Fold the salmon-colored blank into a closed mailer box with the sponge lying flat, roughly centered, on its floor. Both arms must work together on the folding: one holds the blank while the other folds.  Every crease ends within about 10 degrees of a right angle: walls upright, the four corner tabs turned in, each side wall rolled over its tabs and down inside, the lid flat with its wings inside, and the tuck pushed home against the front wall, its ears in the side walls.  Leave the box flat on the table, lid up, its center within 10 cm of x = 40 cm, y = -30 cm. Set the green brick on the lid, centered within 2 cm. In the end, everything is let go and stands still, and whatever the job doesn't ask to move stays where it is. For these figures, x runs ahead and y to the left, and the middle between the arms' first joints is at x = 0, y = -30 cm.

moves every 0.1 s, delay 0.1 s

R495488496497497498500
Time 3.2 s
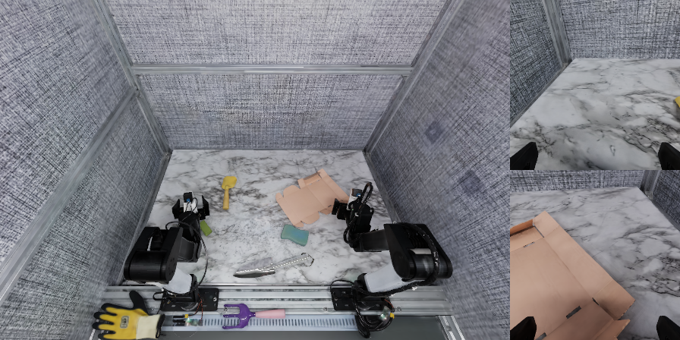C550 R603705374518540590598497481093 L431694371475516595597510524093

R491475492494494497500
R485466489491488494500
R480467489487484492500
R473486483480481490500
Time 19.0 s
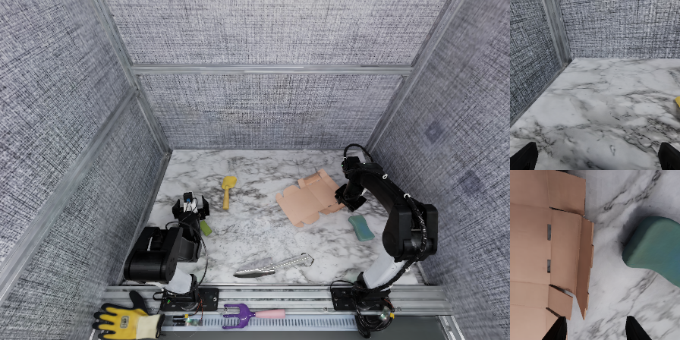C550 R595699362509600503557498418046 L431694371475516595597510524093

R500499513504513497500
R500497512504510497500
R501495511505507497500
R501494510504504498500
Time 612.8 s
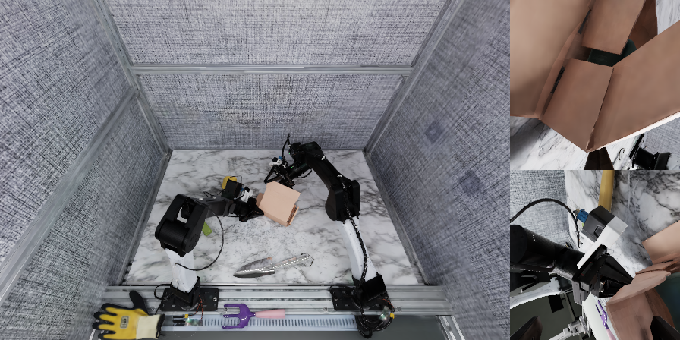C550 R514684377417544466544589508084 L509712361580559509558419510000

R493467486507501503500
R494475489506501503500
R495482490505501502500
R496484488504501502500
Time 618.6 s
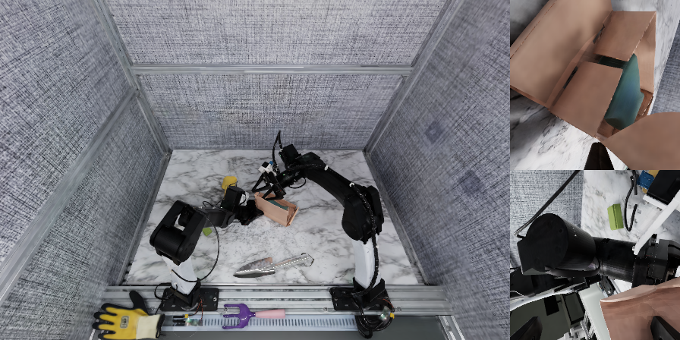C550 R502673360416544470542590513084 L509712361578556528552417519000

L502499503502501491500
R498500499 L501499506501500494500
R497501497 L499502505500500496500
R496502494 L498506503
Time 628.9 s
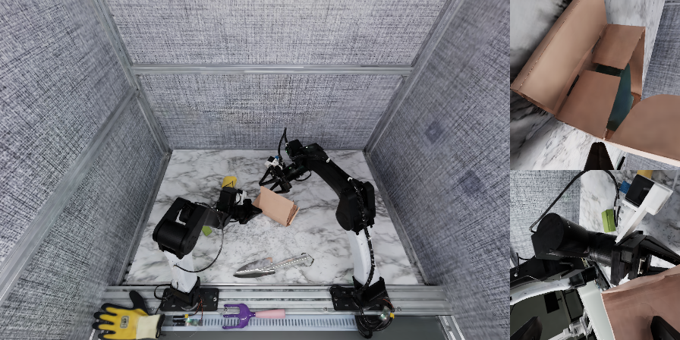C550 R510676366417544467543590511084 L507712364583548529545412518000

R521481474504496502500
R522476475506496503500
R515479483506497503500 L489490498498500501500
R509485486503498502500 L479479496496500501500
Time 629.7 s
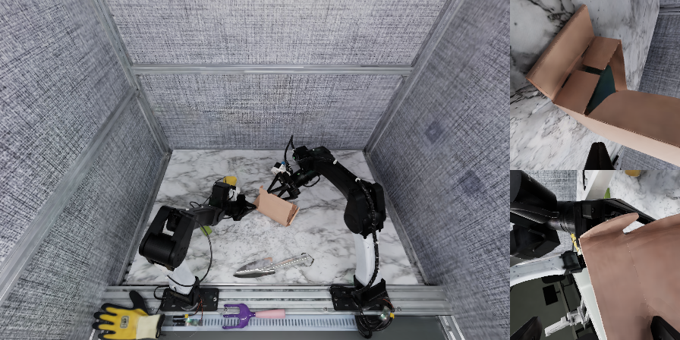C550 R516674360418544464542590514084 L499701366580552530546415524000

R501488494 L477476495472499507500
R501491496 L479477490469499508500
R500496497 L482477486467498508500
L490477483465498508514
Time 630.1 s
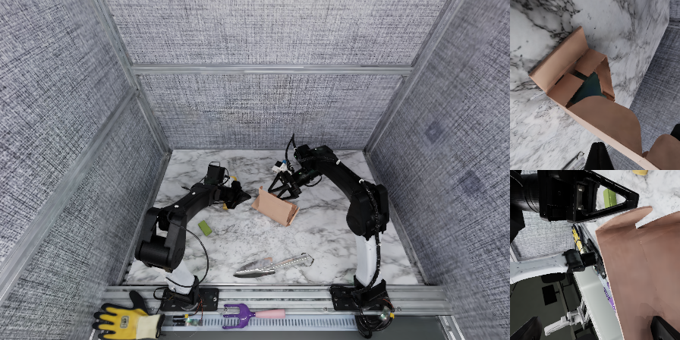C550 R517670358417543465540590516084 L494688371575561524550423540000

R500503500 L494482481463498509510
R500502501 L499486479461496510517
L503485477460495510508
L504485476462495510514
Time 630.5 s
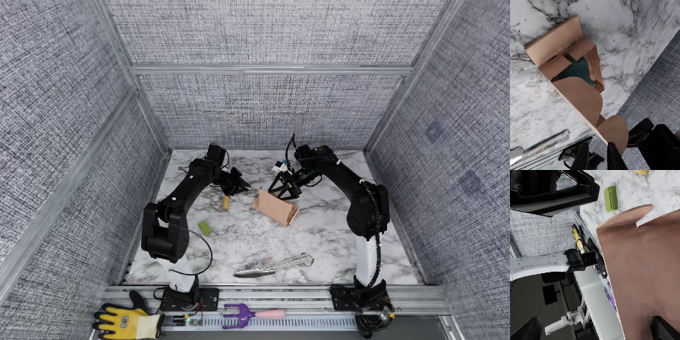C550 R517670358417543465540590516084 L494676373571570512553437557019

L507486474463495510510
L507491474465495510512
L507495475467495510507
L510503475469496509508
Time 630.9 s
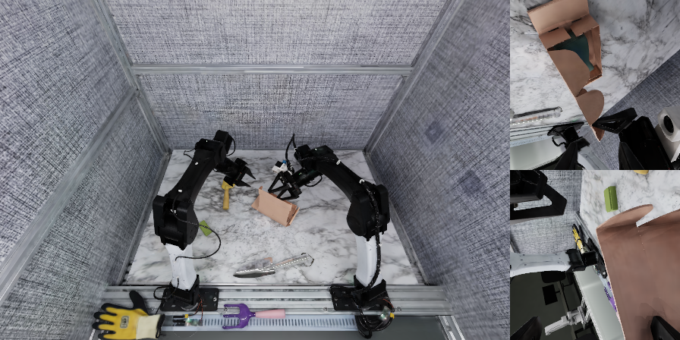C550 R517670358417543465540590516084 L498667372566575499554453570035

L511509476471496509505
L510513477474496508500
L507514480478497507500
L505514483482497505500
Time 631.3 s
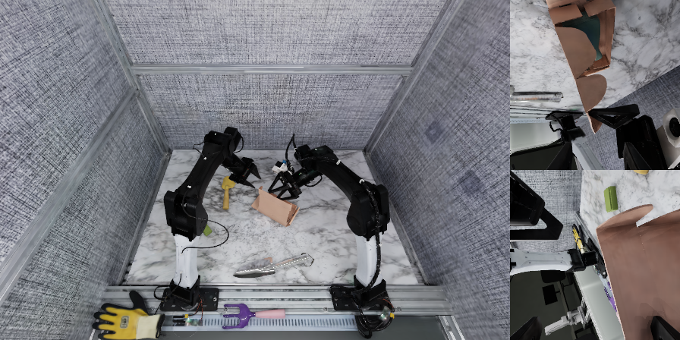C550 R517670358417543465540590516084 L503667370563577489554467578039

L504514486485498505500
L505514488486498504500
L507516488487499504500
L507516489487499504500
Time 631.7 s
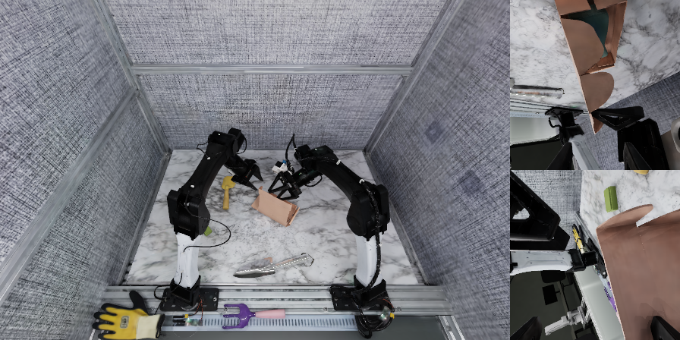C550 R517670358417543465540590516084 L504669369562577486553471580039

L505513490488499504500
L502512491489499504500
L500510491490499503500
L499509491491499503500
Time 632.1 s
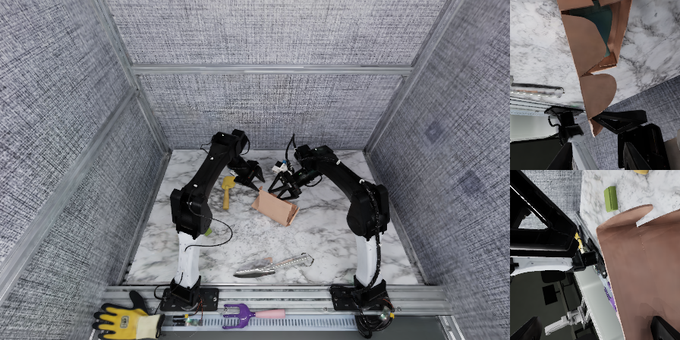C550 R517670358417543465540590516084 L506670368562577485553473580039

L499509490491499503500
L499509490491499503500
L499509491491500503500
L499508492492500502500
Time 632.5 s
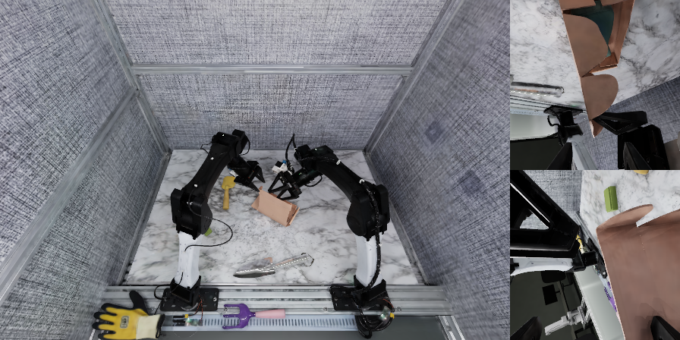C550 R517670358417543465540590516084 L506671368561578483553476582039

L499505494495500502500
L499499496
L499496498
L500496499
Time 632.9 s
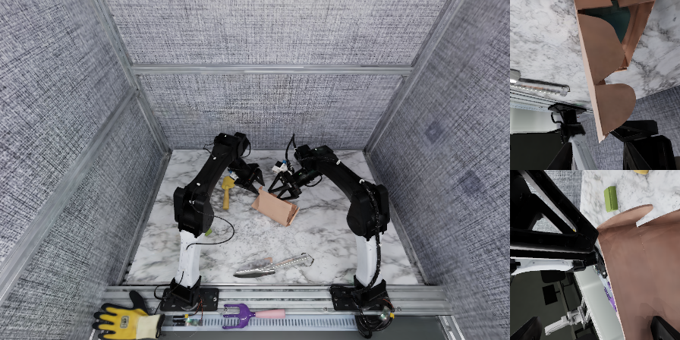C550 R517670358417543465540590516084 L506673366559578479553482583039

L500496500
L500497501
L500498501
L500498501
L500498501
L500498501
L500498501
L500498501
L500498500
L500498501
L500498500
L504503499
L508508497500500500500
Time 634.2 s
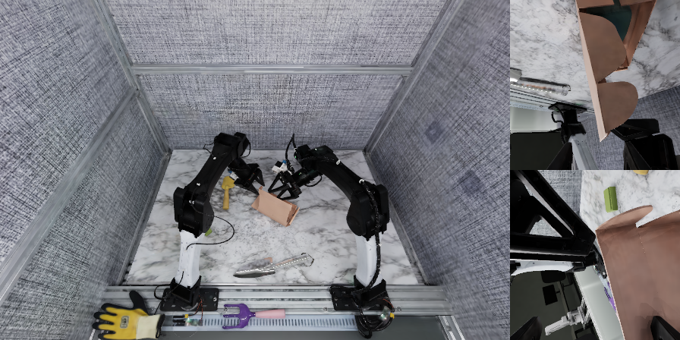C550 R517670358417543465540590516084 L506673366559578479553481583039

L510512495
L510512495498500501500
L508510497
L504507498
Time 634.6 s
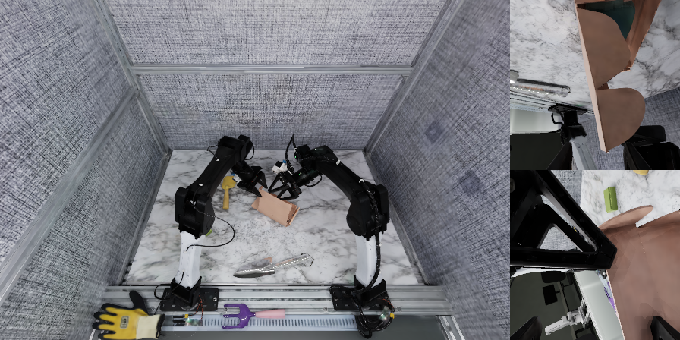C550 R517670358417543465540590516084 L509675365559578479554482582039

L503509497
L503508497498499501500
L505507496
L505507496
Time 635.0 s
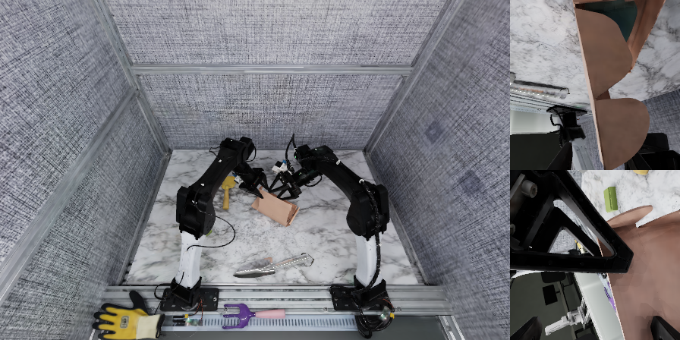C550 R517670358417543465540590516084 L510678365559578478554483583039

L504507496
L502504497
L500502498
L499502497499500501481
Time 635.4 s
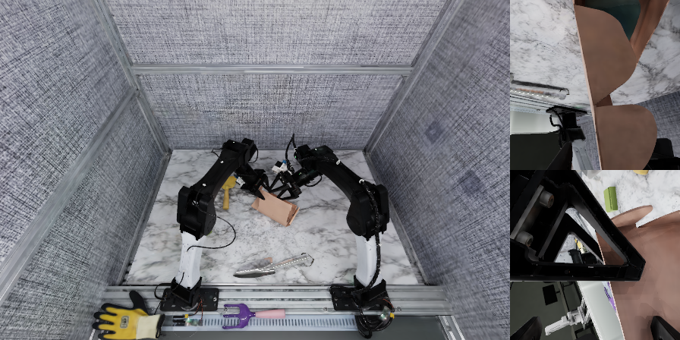C550 R517670358417543465540590516084 L512679364559578478554483583039

L499502497499500501481
L499501497499500501489
L499501498
hold
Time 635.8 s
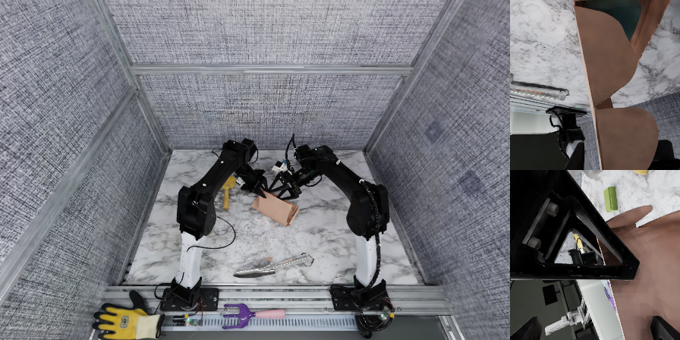C550 R517670358417543465540590516084 L511679364558578477554484583021

hold
L500500499499500500480
L500500499499500500480
L500500499499500500494
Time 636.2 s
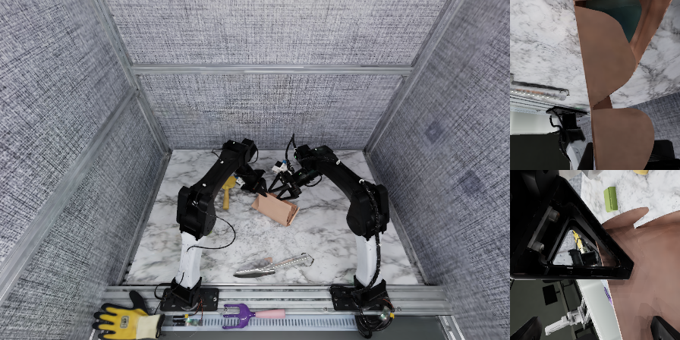C550 R517670358417543465540590516084 L511679364558578478554484583002

hold
hold
hold
hold
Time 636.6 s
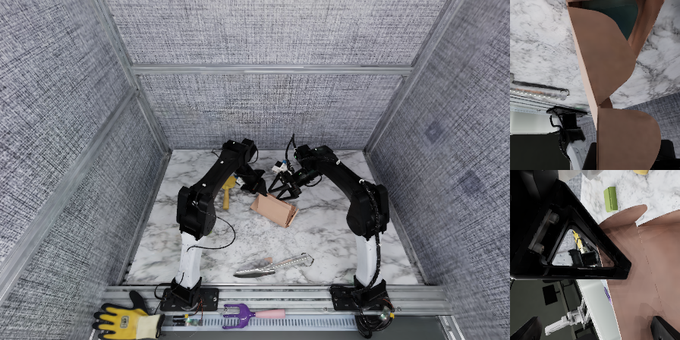C550 R517670358417543465540590516084 L511679364558578477554484583002

hold
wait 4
R511501510
R523501520500500499500
R526502521
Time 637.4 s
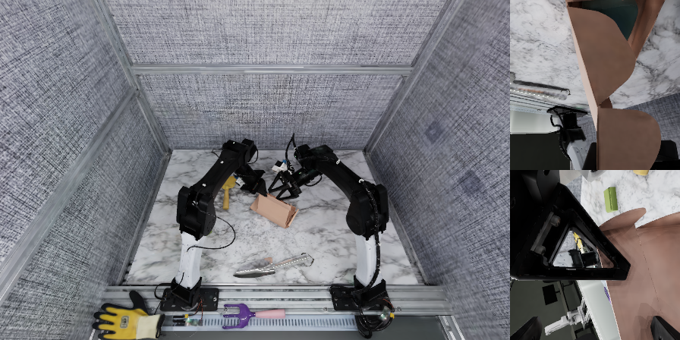C550 R518670362417543466540590516084 L511679364558578477554485583002

R529506515498505493500
R526508505496508487500
R525510501496512483500 L499500499
R526509500497515480500 L498500497
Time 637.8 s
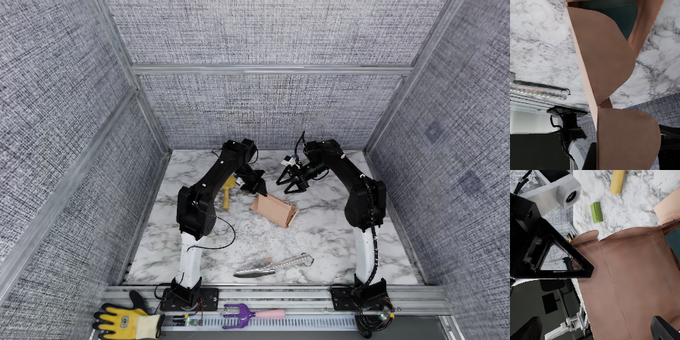C550 R527675368418549470548587509084 L511679364558578477554484583002

R527506501499516480494 L497500495
R528505506501518480494 L495500493
R529510507500518479491 L495499492
R529514506499519479494 L494497491
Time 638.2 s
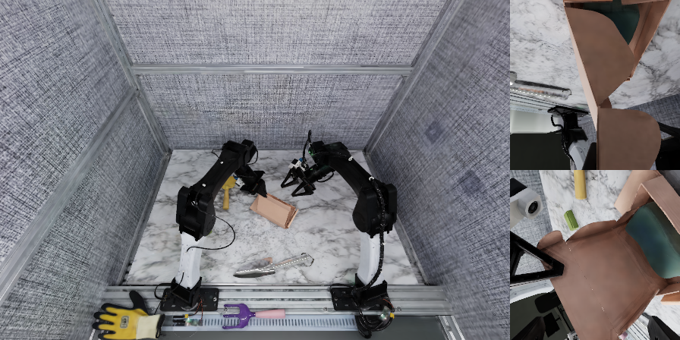C550 R534678368425563480565576498077 L511680362558578476554486583002

R529515506499519479491 L496497494
R530514505500519479493 L497496497
R529513505501519479491 L498496499
R529513504501519478494 L498496499
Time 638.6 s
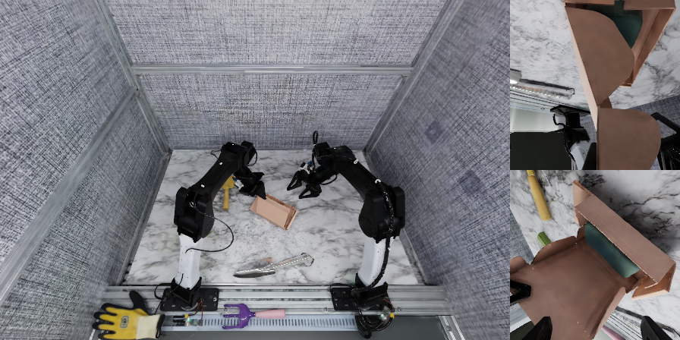C550 R541684369436576489577562483066 L510680361557578476554486583002

R526516500501520478491 L498496499
R524518497501520478493 L498496499
R519519492501520478491 L498496499
R513517490502519479494 L499497499
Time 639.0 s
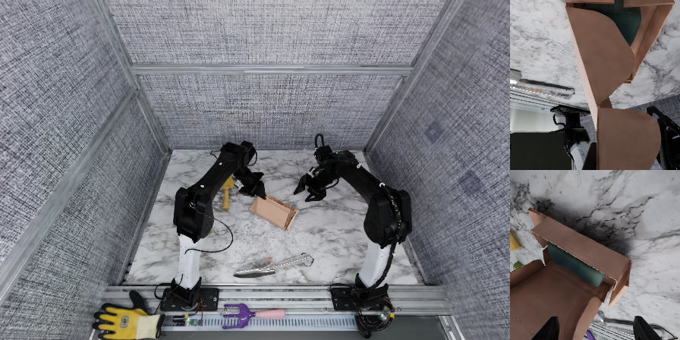C550 R548691368452588496584544467055 L510679361558578476554486583002

R508517488502519479500
R508516489502519480500
R508509495503516484500
R507508497504512489500
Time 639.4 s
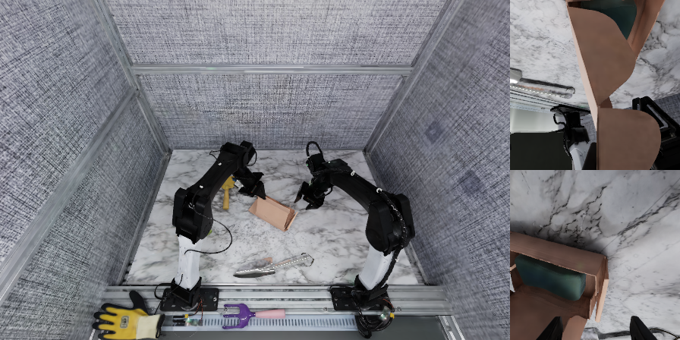C550 R548698362469595499585527454052 L510679360558578476554485583002

R507507499505509492500
R506507496505506494500
R503505497505505495500
R502502498505504496500
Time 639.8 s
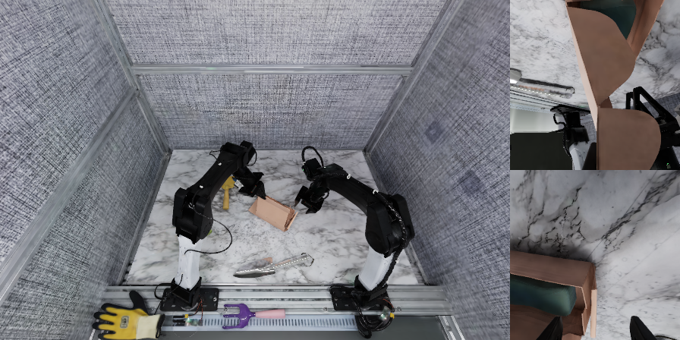C550 R549703361475597500583522449052 L510679361558578477554485583002

R502501498505503497500
R503501498505503497500
R503502497504503497500
R502499498504502497500
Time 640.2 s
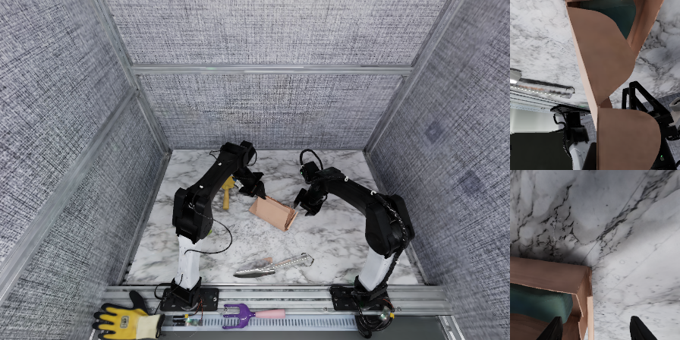C550 R548705360476597501582521447052 L510679361558578477554485583002

R502497499504501497500
R503496500504501498500
R504496500504501498500
R504495499504501498500
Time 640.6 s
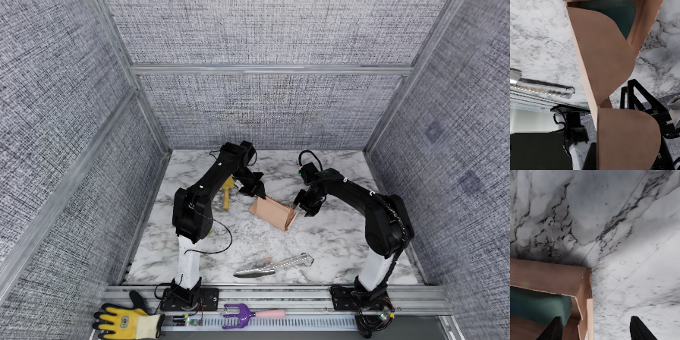C550 R548705360477597502582521447052 L510679361558578477554485583002

R504496499504501498500
R503495499503501498500
R502496501
hold
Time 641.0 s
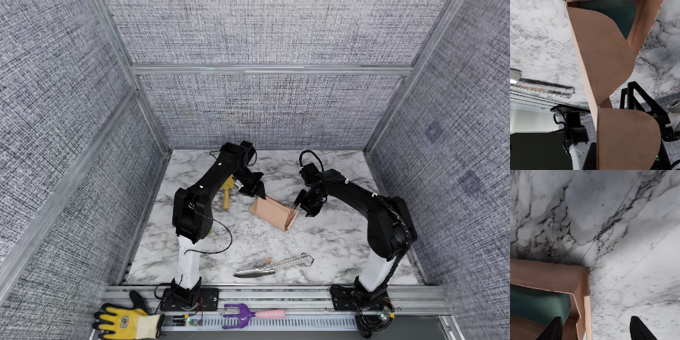C550 R549704360478597504582521447052 L510679361558578477554485583002

hold
hold
hold
hold
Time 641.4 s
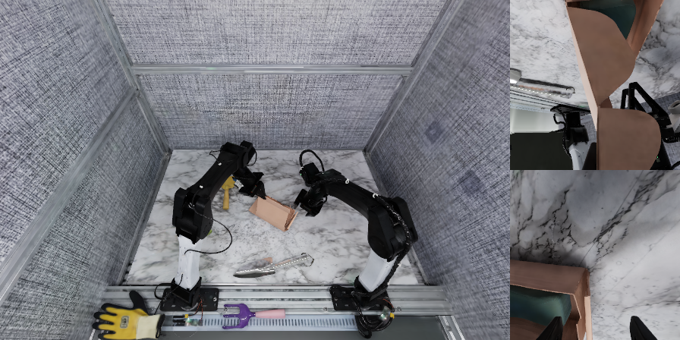C550 R549704360479598505582521446052 L510679361558578477554485583002

R500503495501499501500
R500506491501498502500
R500508487501498503500
R498508489502497504500
R496504495502498504500
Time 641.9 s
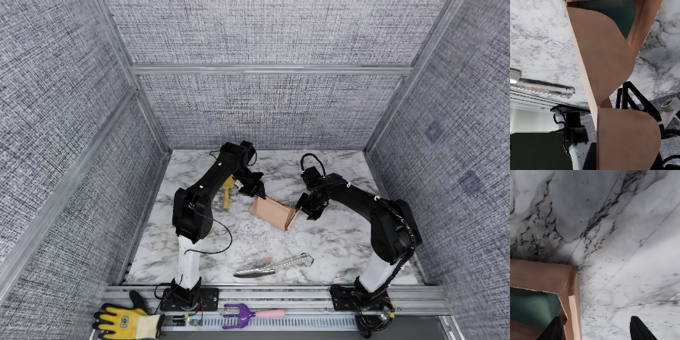C550 R551707356479598505582521447052 L510679361558578477554485583002

R495501499502498503500
R494502503502498503500
R494506502501498503500
R495509501
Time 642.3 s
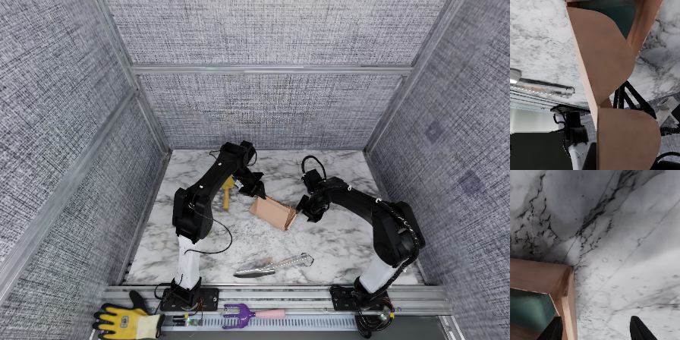C550 R550708356478597507582522447052 L510679361558578477554485583002

R495511501
R495508501
R495507500
R499506498498498498500
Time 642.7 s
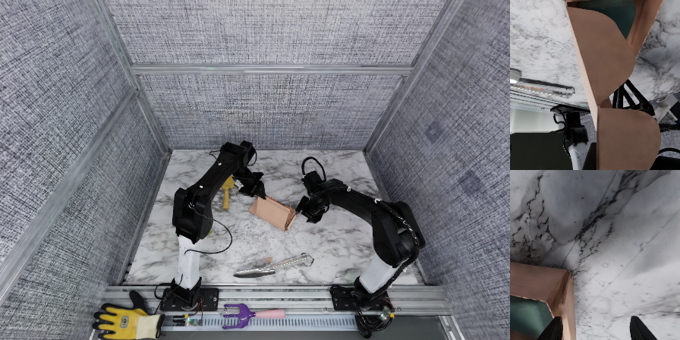C550 R550710356477597508582524448052 L510679361558578477554485583002

R502507495497499495500
R505508492495499493500
R509510492493499491500
R511511493492500489500
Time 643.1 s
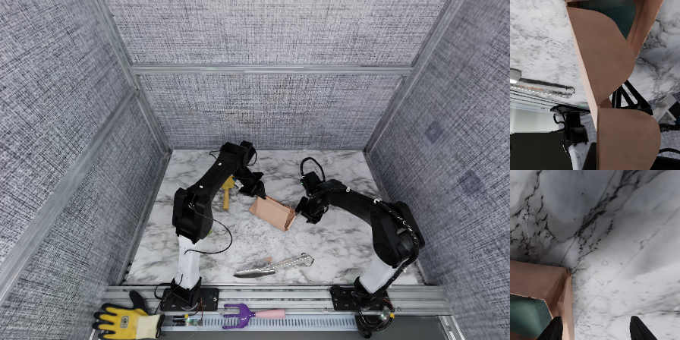C550 R551710354480598507583520448052 L510679361558578477554485583002

R510512494491500488500
R507509496493500490500
R506510496493500491500
R507510496493500491500
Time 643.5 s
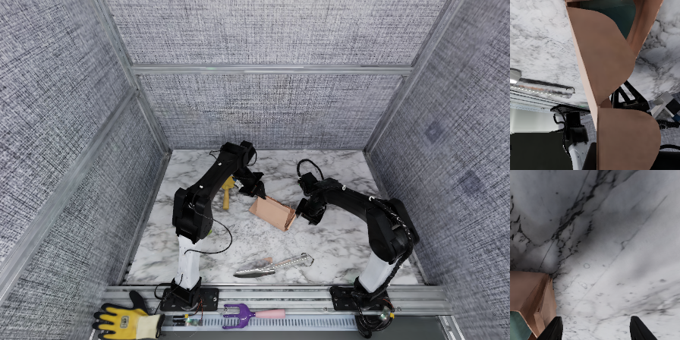C550 R553712353489599502585511448052 L510679361558578477554485583002

R506511497492500491500
R505511497492500491500
R504509497494500493500
R504507496495500495500
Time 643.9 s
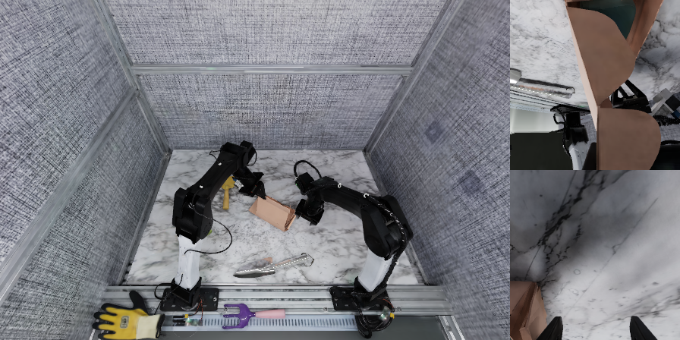C550 R553714353495600498585503448052 L510679361558578477554485583002

R504506497496500496500
R503505497496500497500
R502505498496500497500
R502505498496500497500
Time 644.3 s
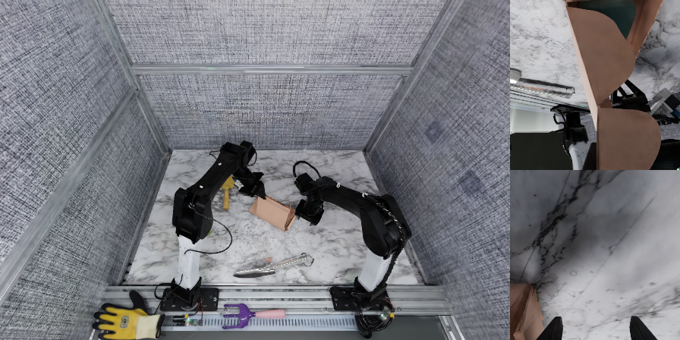C550 R554714353496600497585502448052 L510679361558578477554485583002

R502505499497500497500
R501503499
hold
hold
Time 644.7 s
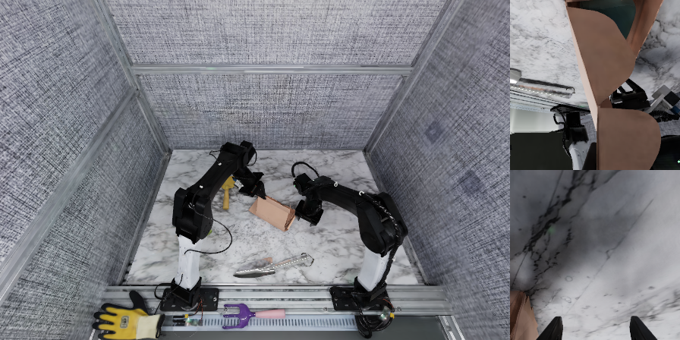C550 R554715353498600495585499448052 L510679361558578477554485583002

hold
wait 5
R500490500503501505500
R499480500505501509500
R499475500506501512500
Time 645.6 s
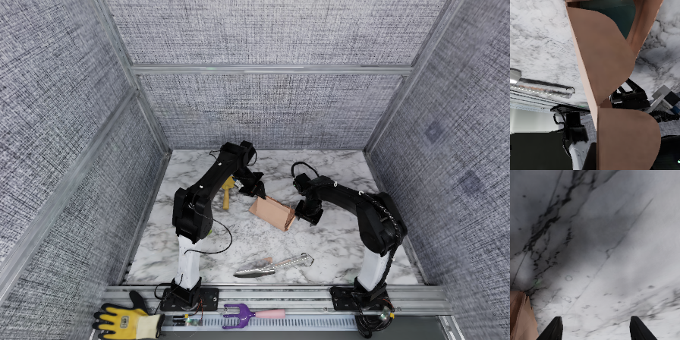C550 R554715352498600495585499448052 L510679361558578477554485583002

R497472499507500514500
R494479501507500514500
R490488502506499513500
R490494501504499510500
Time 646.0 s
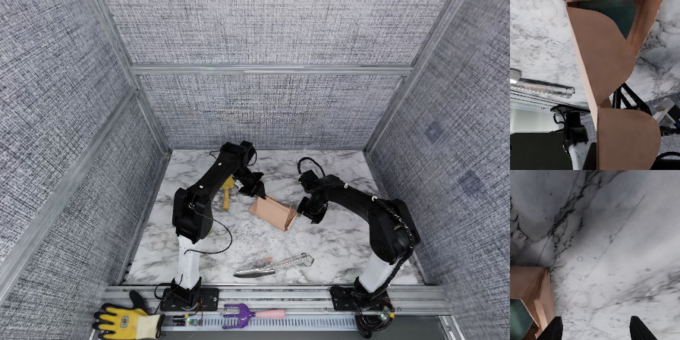C550 R553708353488599501584511447052 L510679361558578477554485583002

R490496503504499509500
R491497504504499509500
R490498504504499509500
R490499504505499509500
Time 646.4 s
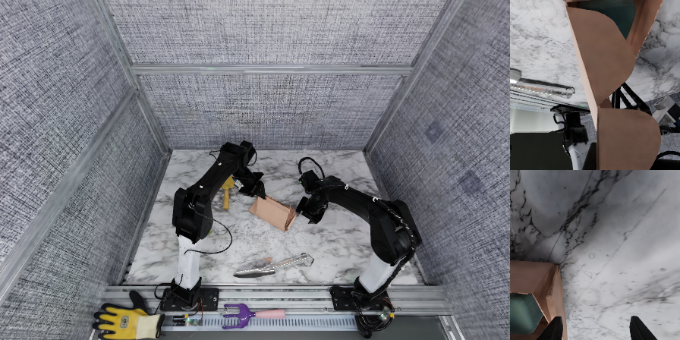C550 R551709353483599502583516447052 L510679361558578477554485583002

R489499505505499509500
R491498504504499507500
R493496504504500506500
R495495503503500505500
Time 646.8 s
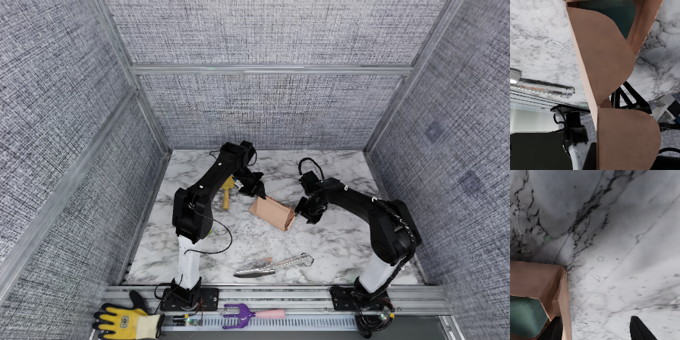C550 R550710354480598504583519448052 L510679361558578477554485583002

R497496502503500505500
R498496501502500505500
R498496500502500505500
R497495500502500504500
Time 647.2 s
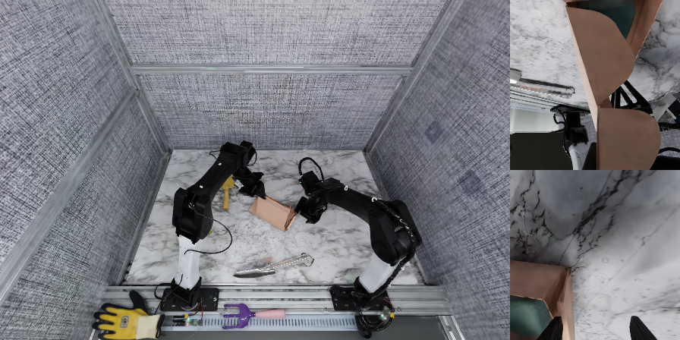C550 R549710355478598505583521448052 L510679361558578477554485583002

R498495500502500503500
R499496502
hold
hold
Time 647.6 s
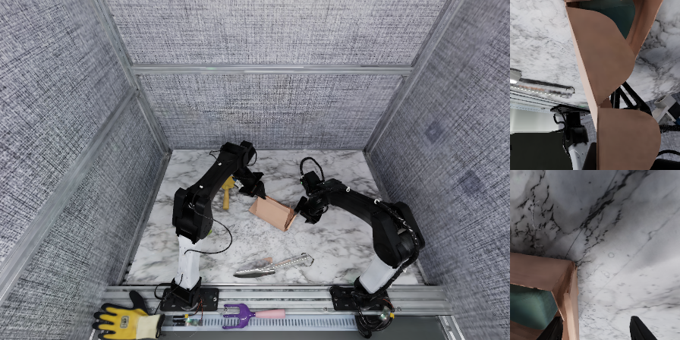C550 R548709355476597507582524448052 L510679361558578477554485583002

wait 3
R500503500
R500505500
R500506501
R500507502
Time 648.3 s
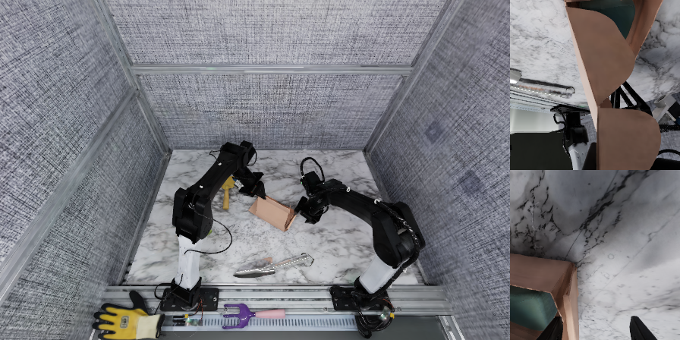C550 R548709355476597507582524448052 L510679361558578477554485583002

R500508502
R501509501
R501511500
R501511500
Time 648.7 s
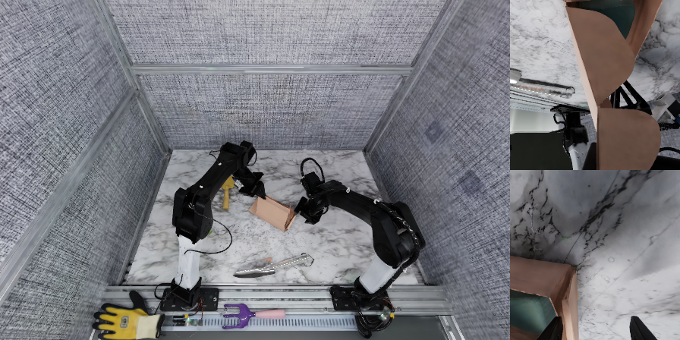C550 R549710355475597508582525448052 L510679361558578477554485583002

R501509500
R501508501
R501507501
R501507500
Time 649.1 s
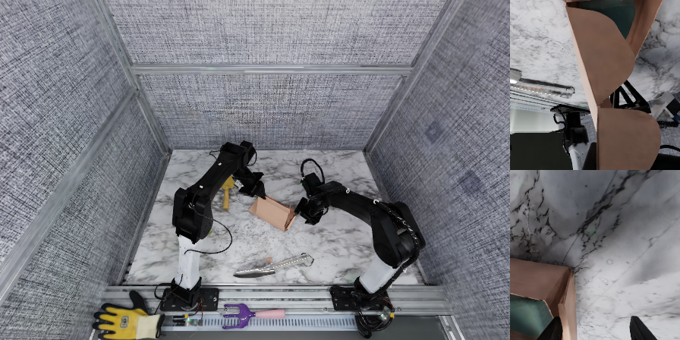C550 R549711355475596508582526448052 L510679361558578477554485583002

R501507500
R501507500
R501507500
R501506499
R500504499
